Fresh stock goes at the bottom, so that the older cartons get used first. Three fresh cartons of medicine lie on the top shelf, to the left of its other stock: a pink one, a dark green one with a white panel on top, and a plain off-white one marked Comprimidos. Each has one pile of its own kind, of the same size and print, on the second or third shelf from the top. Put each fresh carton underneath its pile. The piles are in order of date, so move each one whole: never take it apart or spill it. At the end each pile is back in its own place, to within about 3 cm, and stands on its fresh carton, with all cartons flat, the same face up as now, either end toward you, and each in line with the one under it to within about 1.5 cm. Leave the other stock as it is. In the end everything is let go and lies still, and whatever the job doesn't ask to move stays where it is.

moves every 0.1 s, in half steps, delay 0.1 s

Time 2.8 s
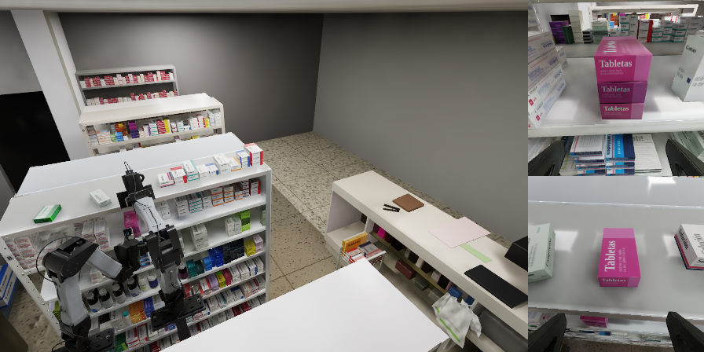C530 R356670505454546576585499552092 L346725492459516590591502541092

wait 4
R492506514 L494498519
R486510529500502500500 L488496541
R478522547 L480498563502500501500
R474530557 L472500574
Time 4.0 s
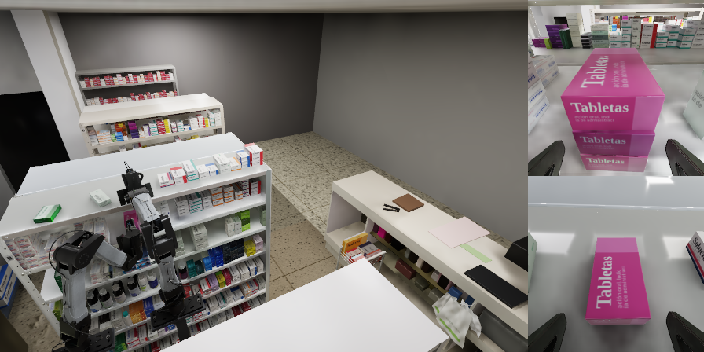C530 R349676518455545577586499550092 L341724507457515589590501544092

R483526534 L490516526
R487526527 L492508514
R492518514 L494498506
R497510505 L493498505
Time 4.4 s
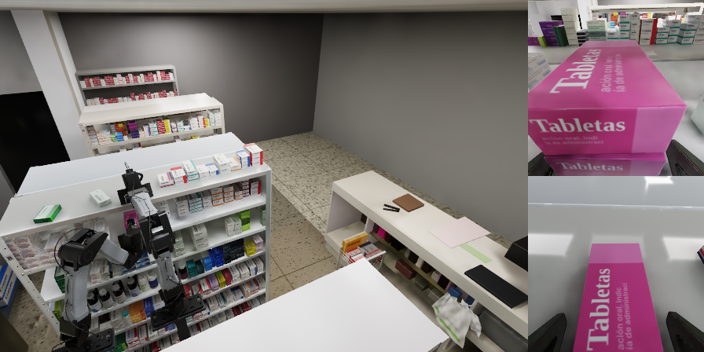C530 R346679524456545578587499550092 L340727511458516589591503542092

R499506502 L493498505
R500504500 L493498505
R500504500 L494498503
R500504500
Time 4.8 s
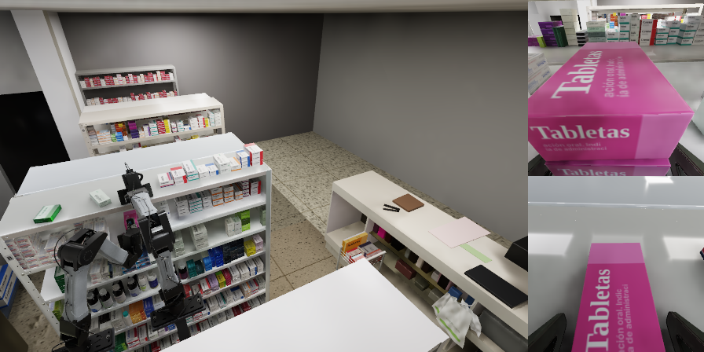C530 R346680524456545577587499550092 L339726511458516589591502542092

R500504500
R498504499
R498504499
R500504500
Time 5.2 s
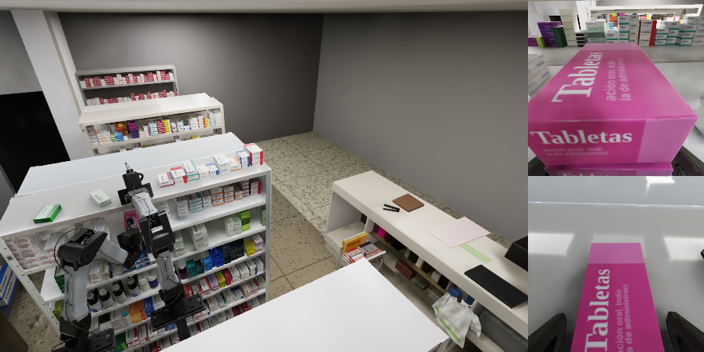C530 R346680524455545577586500550092 L339726512459516590591502542092

hold
hold
hold
hold
R500502500500502500460 L500500500500498500460
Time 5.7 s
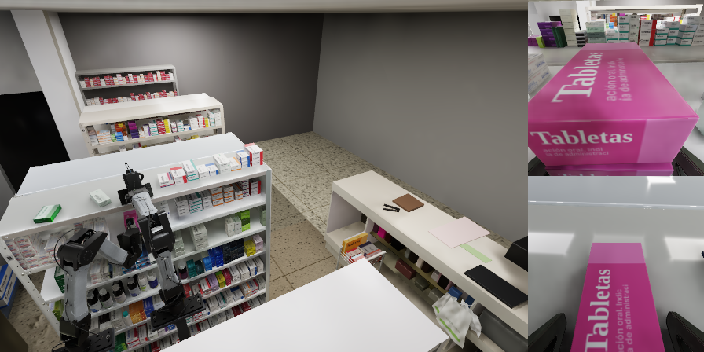C530 R346680524455545577586499551092 L339726512459516590591502542092

R500502500500502500460 L500500500500498500460
R500502500500502500460 L500500500500500500460
R500502500500502500460 L502500501500500500460
R500504500500502500460 L502500501500500500460
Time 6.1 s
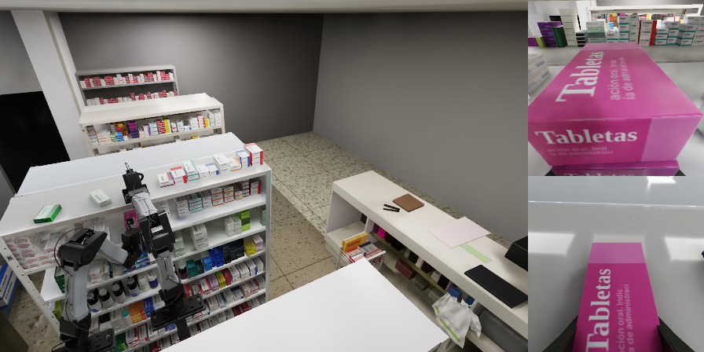C530 R346680524455545577586499551055 L339726512459516590591502542056

R498502499500502500460 L502500501500500500460
R499504497500500500460 L502500501500500500460
R503490499 L503494499
R503476499 L503488499
R501462498 L501482498
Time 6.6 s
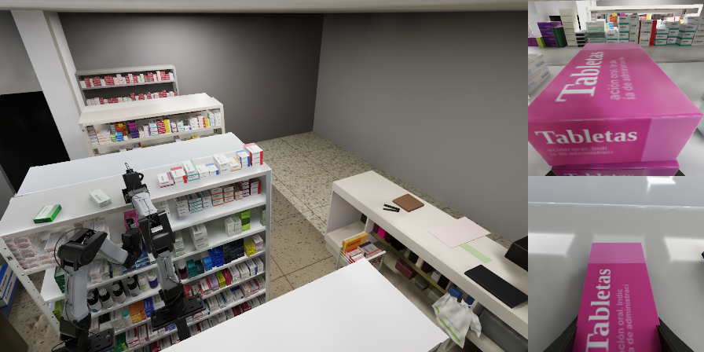C530 R346680524455546577586499551055 L339726512459516590591502542055

R500450500 L501480498
R499446502 L502476497
R499450502 L500474496
R500458500 L500474496
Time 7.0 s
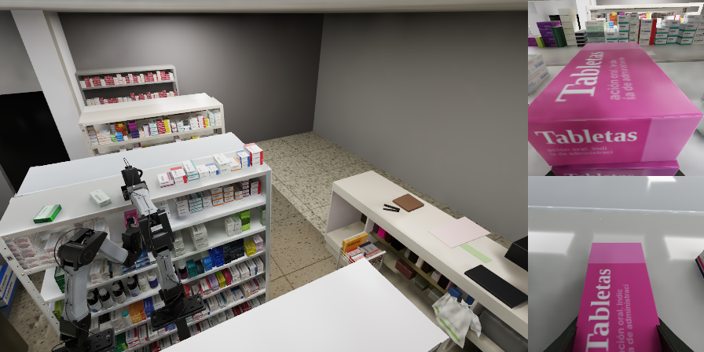C530 R346675524455547576586499551055 L339726512458516589591503542055

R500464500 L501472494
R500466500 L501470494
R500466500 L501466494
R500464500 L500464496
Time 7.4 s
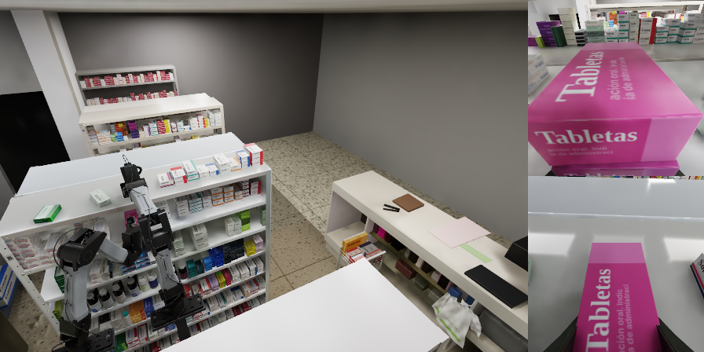C530 R346672524455547576586499551055 L339726512458517589591503542055

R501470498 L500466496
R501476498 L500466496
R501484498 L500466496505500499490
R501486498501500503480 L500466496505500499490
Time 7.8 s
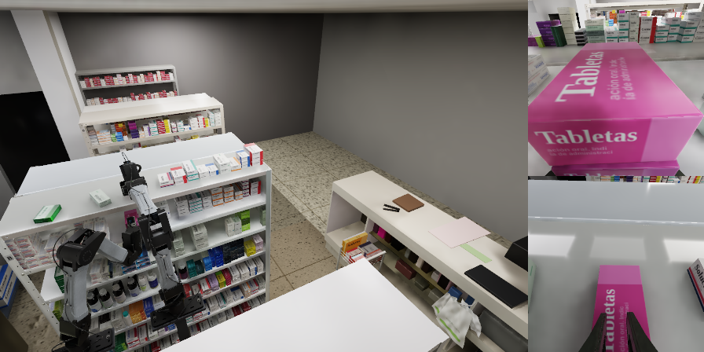C530 R345670524455546577586499551017 L339726512458518589591504542055

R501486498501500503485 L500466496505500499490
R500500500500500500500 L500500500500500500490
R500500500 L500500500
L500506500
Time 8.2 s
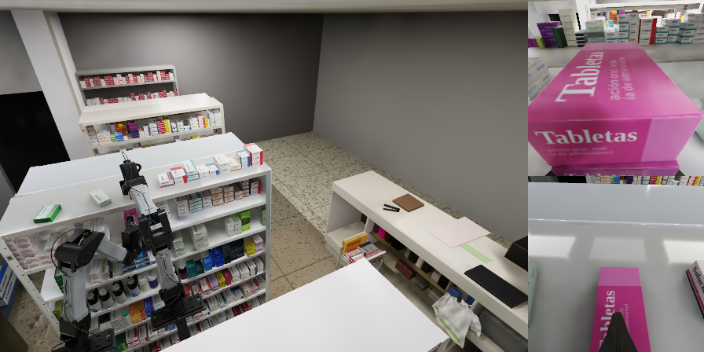C530 R346668524455545577586499551000 L339724512458518589591504542055

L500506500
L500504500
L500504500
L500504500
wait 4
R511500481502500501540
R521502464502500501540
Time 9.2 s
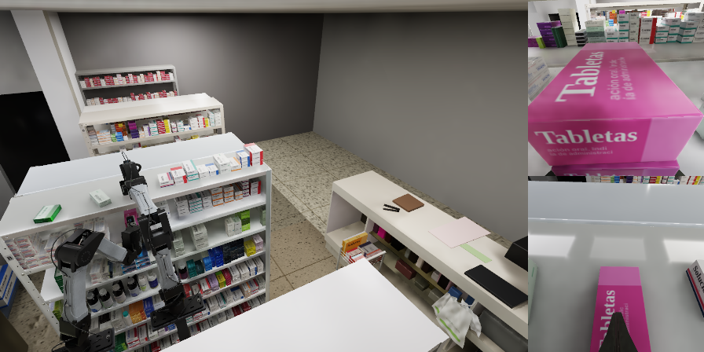C530 R346669524455546577586499551008 L339725512458518589591504542055

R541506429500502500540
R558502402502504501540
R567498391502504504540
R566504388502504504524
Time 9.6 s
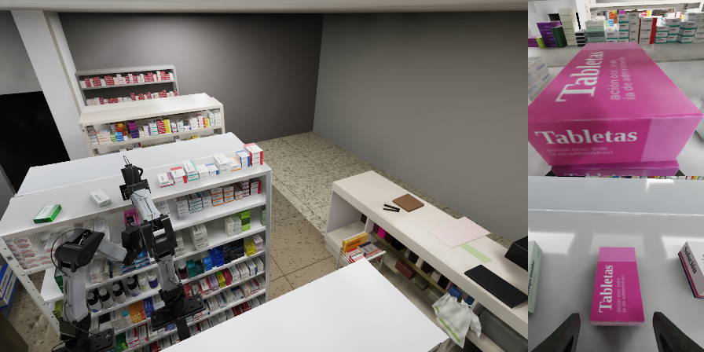C530 R352669514456546577586499550075 L339725512458518589591504542055

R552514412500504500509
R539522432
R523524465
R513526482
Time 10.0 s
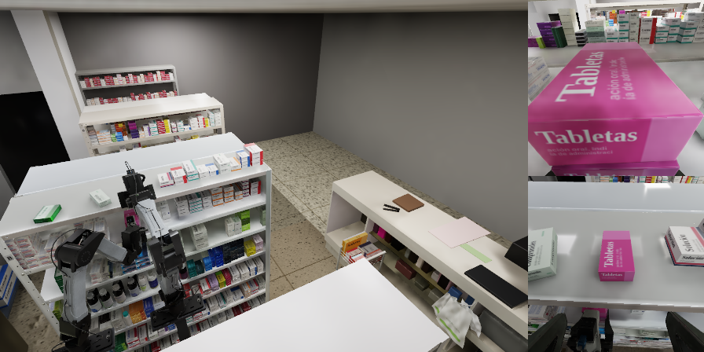C530 R360667501455543578587500550091 L339725512458518589591504542055

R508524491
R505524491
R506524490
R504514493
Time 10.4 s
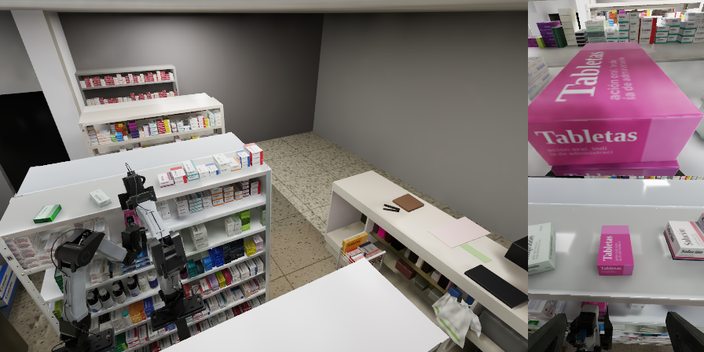C530 R361669500456545578587499549091 L339725512458518589591504542055

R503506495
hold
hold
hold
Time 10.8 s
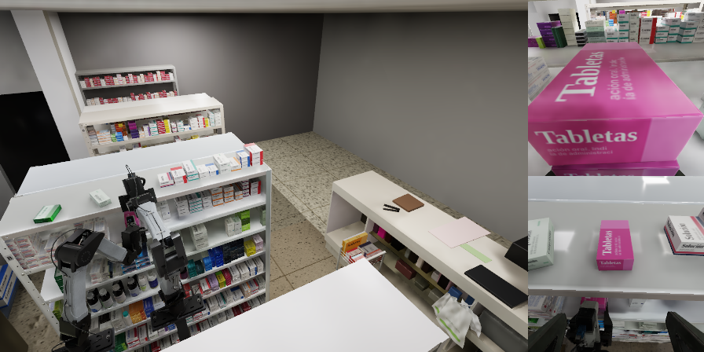C530 R361670499457545578587499549091 L339725512458518589591504542055

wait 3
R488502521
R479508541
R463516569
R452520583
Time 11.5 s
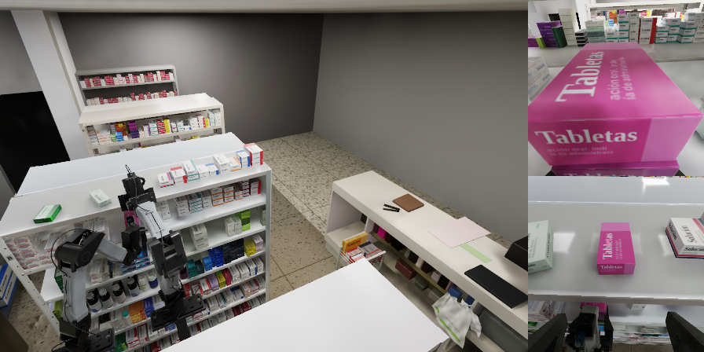C530 R359671502457545578587499549091 L339725512458518589591504542055

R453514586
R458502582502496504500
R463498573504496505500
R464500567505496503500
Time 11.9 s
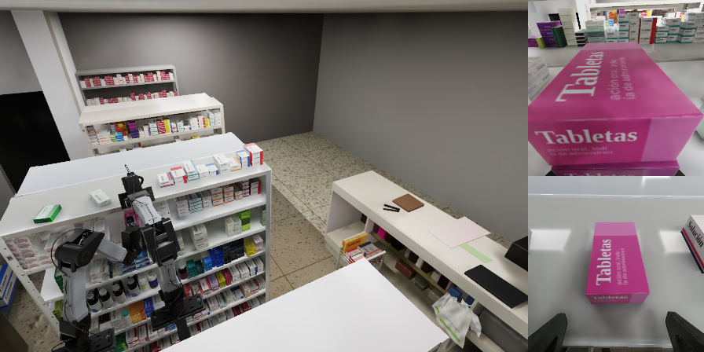C530 R352678515459548578588499547091 L339725512458518589591504542055

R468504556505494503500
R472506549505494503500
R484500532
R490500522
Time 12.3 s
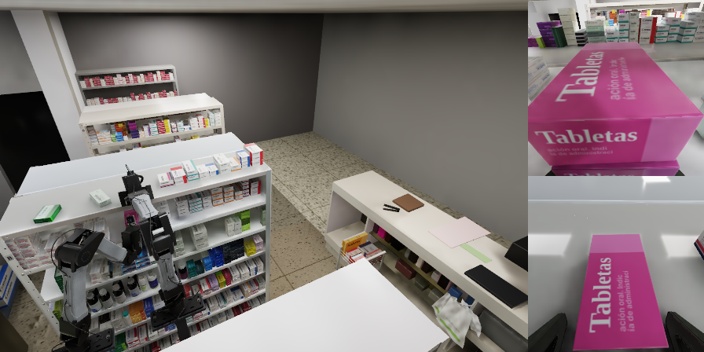C530 R347681522457545578588500548091 L339725512458518589591504542055

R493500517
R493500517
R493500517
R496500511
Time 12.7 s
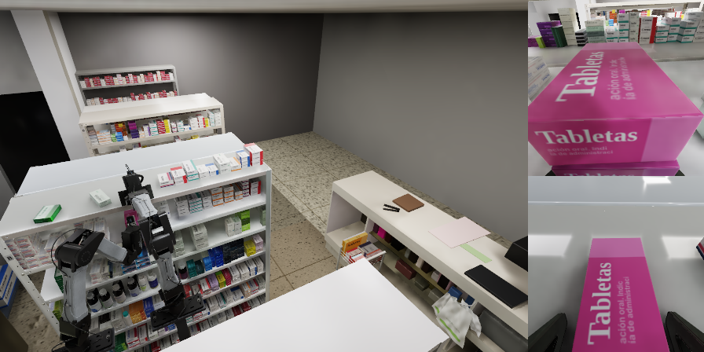C530 R347681523457545578587500548091 L339725512458518589591504542055

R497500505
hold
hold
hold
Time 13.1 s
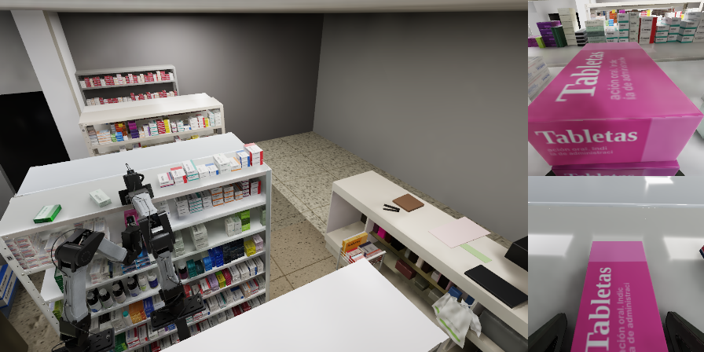C530 R346681524456545578587500550091 L339725512458518589591504542055

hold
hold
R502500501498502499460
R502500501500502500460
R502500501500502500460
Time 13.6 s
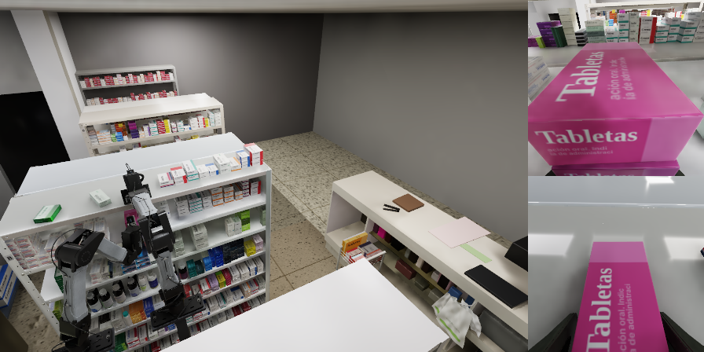C530 R346680524455545577587500550064 L339725512458518589591504542055

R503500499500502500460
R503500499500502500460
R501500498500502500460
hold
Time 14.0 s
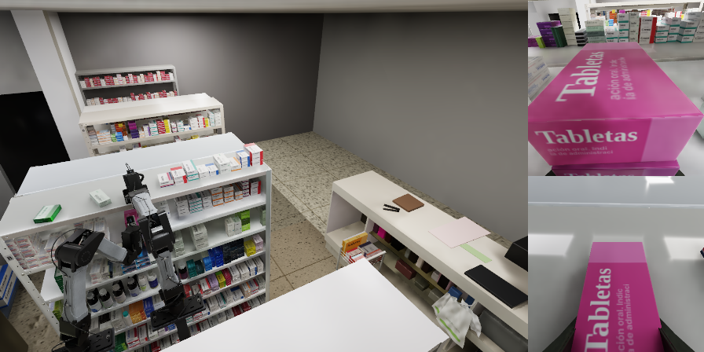C530 R346680524455545577587500550056 L339725512458518589591504542055

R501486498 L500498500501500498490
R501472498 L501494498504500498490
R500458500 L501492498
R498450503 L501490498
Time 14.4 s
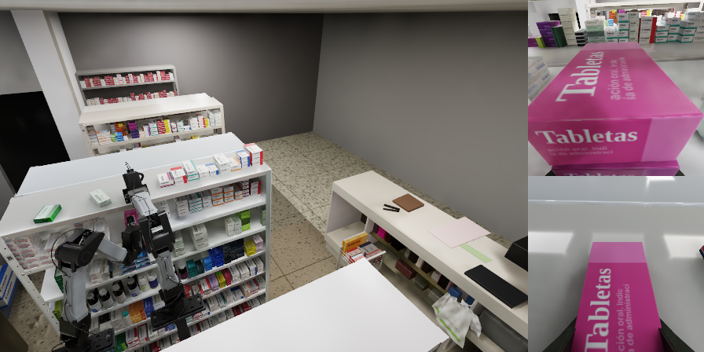C530 R346680524456547576587500550056 L339725512458518589591504541055

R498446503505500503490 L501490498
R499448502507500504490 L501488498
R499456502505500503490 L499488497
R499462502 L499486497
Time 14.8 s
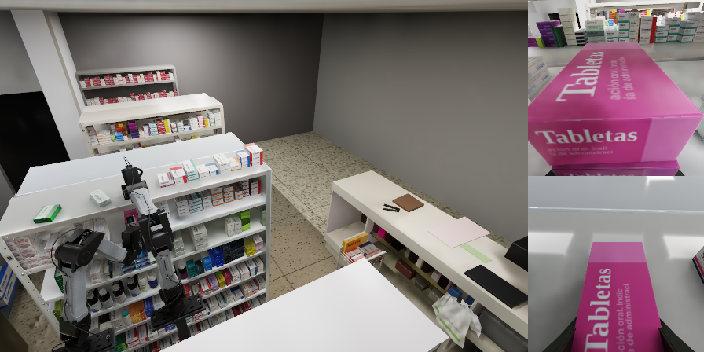C530 R346675524456547576587500550056 L339725512458518589591504541055

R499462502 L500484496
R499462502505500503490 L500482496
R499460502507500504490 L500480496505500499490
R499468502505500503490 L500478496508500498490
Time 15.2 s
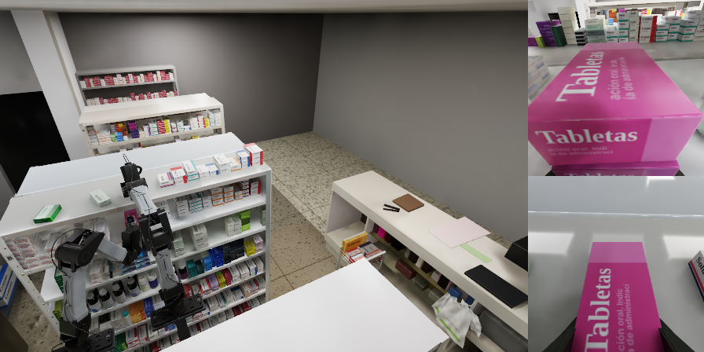C530 R346672524456548576587500550056 L339725512458519589591505541055

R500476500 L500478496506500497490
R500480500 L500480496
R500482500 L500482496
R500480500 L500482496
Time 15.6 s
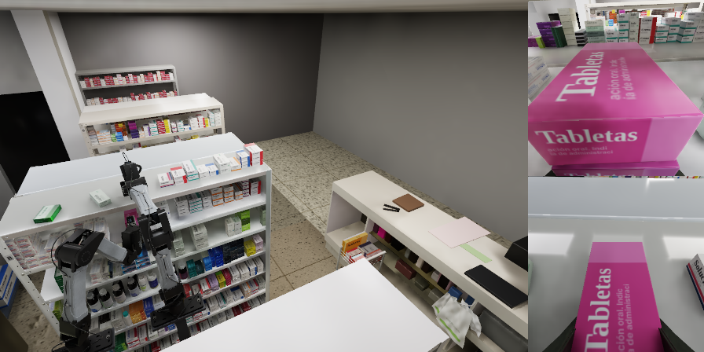C530 R346671524456548576587500550056 L339725512459518589591504541055

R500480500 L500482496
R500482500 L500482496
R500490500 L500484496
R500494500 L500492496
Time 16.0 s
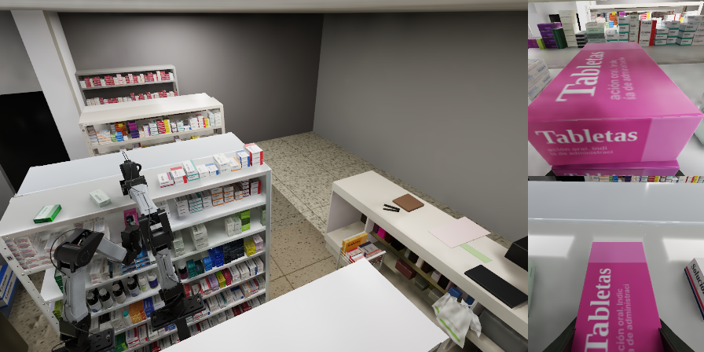C530 R346669524456546577587500550056 L339723512459517589591503542055

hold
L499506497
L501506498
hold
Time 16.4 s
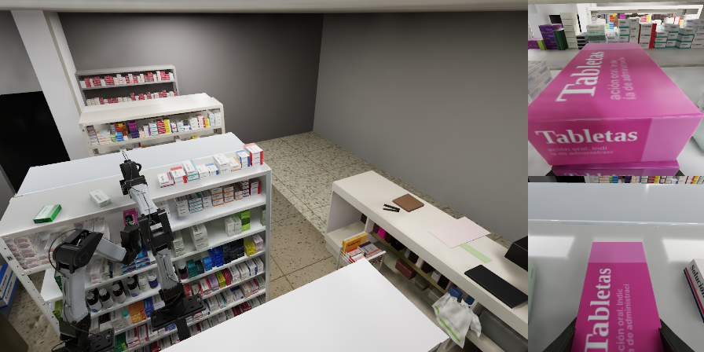C530 R346668524456546577587500550056 L339722512459516590591502542055

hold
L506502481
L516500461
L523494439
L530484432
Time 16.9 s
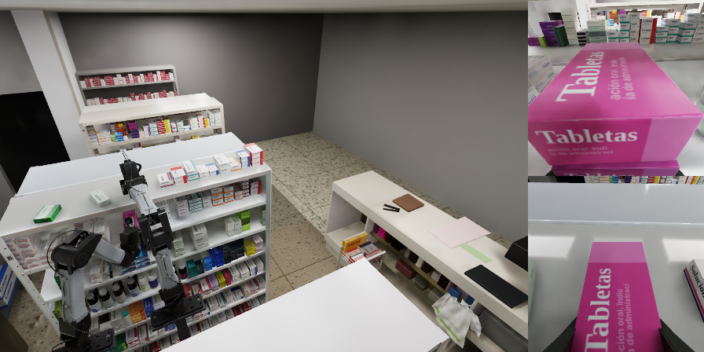C530 R346668524456546577587500550056 L340724507459518589591503541055

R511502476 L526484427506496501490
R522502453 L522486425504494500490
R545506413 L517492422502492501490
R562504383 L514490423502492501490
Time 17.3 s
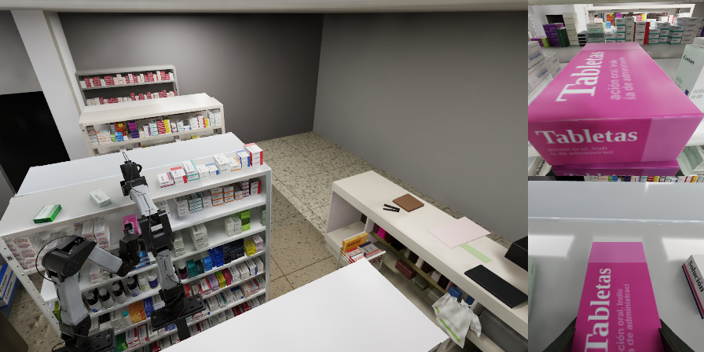C530 R348669521456546577587500550056 L346722495461517591592503539055

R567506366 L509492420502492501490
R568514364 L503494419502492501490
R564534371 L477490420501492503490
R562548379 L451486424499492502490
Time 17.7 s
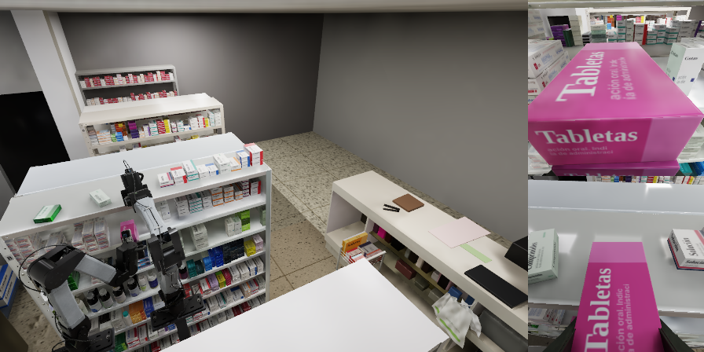C530 R359666499455544578586499551056 L348720482461516591592502539055

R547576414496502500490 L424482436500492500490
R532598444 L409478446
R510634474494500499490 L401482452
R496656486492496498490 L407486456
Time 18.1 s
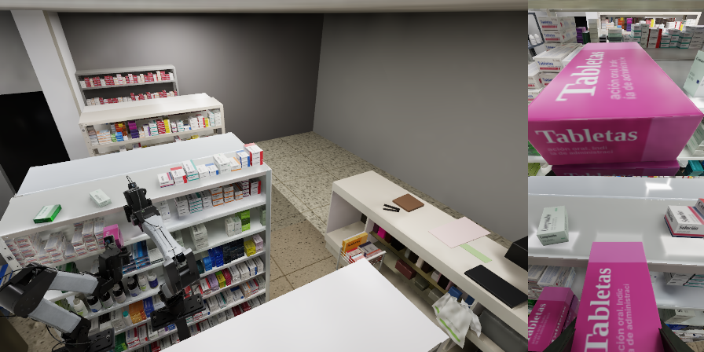C530 R366675485453541578586499552056 L335716470457515589590500544055

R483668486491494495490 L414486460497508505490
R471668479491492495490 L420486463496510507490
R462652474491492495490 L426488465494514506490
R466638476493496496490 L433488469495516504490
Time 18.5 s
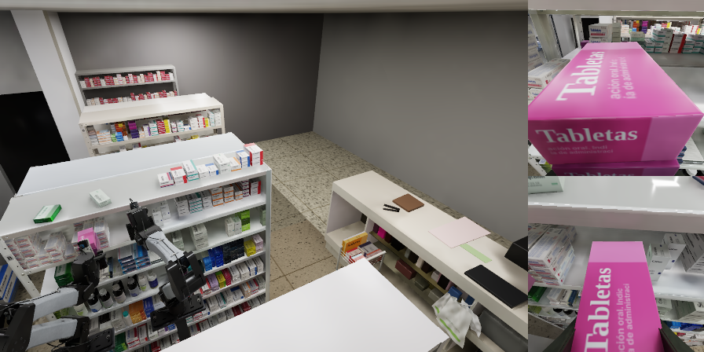C530 R362698483450542576583499556056 L315712460451515586587499549055

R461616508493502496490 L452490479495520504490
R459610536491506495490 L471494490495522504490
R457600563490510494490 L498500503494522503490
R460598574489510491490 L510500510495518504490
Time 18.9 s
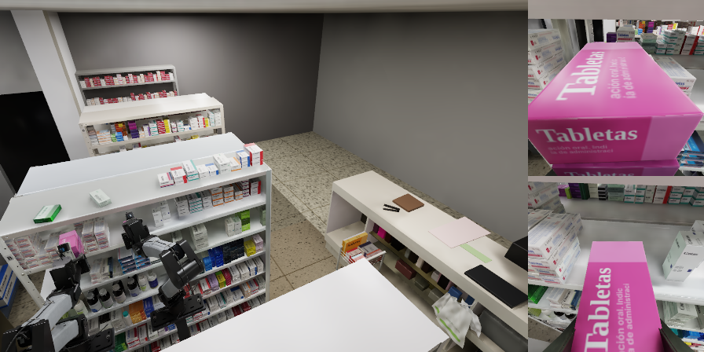C530 R352711487448540575582500557056 L304710454452515586587500549055

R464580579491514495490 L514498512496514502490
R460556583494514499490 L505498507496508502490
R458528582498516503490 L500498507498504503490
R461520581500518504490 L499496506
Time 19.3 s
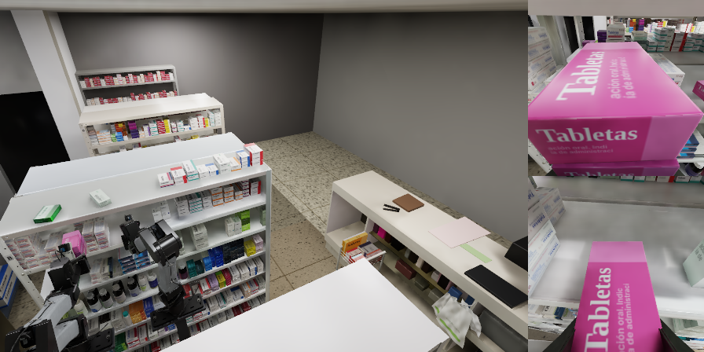C530 R343725500454546576585498553056 L305711455458516589590500543055

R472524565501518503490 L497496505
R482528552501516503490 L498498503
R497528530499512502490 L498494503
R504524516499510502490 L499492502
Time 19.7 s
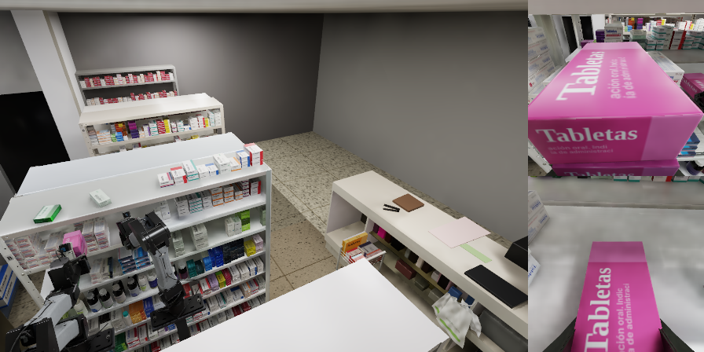C530 R337729510458546579588498548056 L305711455458517589591501542055

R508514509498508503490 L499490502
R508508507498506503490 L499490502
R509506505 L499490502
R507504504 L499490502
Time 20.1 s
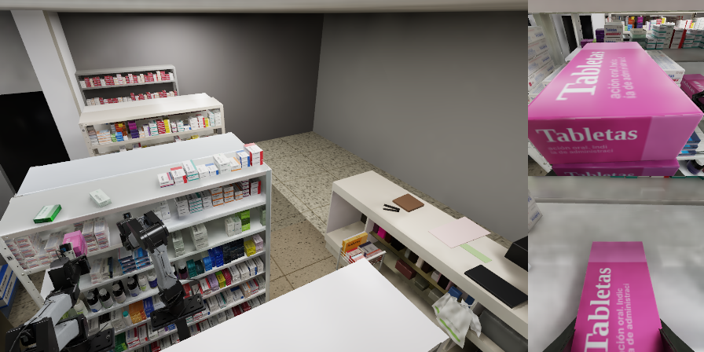C530 R337731511460546579589498546056 L305712455458517589591502542055

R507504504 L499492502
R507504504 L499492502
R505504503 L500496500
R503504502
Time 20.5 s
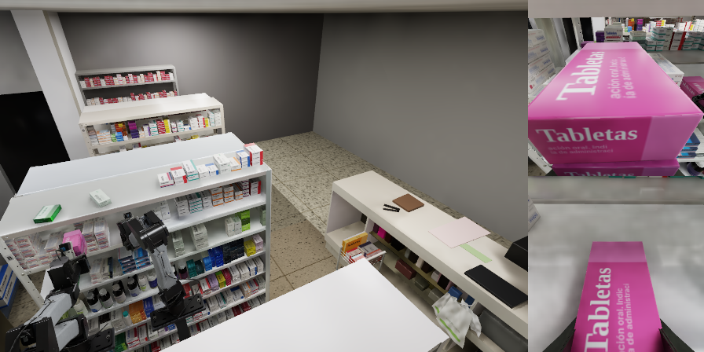C530 R337731511460546580589499545056 L305710455458516589591502542055

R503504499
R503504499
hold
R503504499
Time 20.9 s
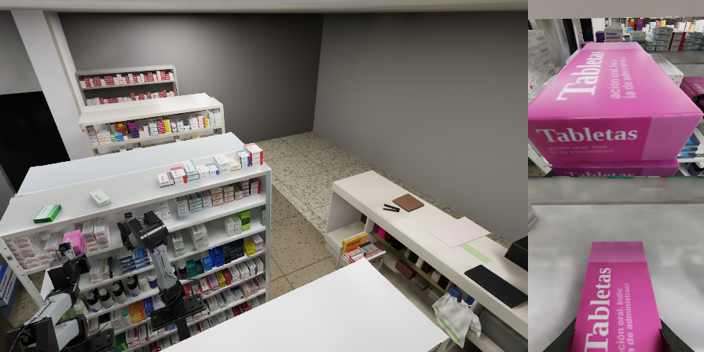C530 R337731512461545580590500544056 L305710455458516589591502542055

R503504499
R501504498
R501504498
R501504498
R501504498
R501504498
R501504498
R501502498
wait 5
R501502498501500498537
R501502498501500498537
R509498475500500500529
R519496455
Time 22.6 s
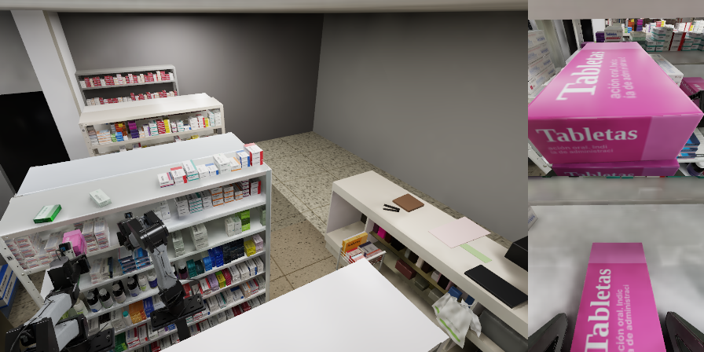C530 R338731512461545580590500544091 L305710455458516589591502542055

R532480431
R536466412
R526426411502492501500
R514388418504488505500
